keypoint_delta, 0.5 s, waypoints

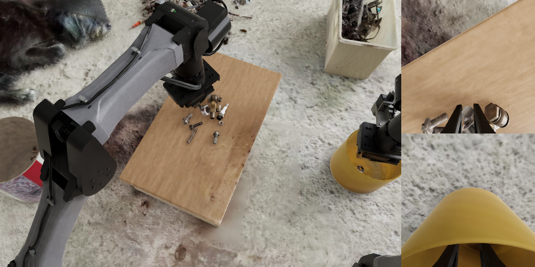R 376 650 278, 2 100 9, 97 1 -26, 26. L -16 587 387, 8 99 9, 78 -12 61, 15. Camera 723, -1 89 46, 100 1 0

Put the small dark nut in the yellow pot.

R497400498505500503494501497 L424431506508493522514498534
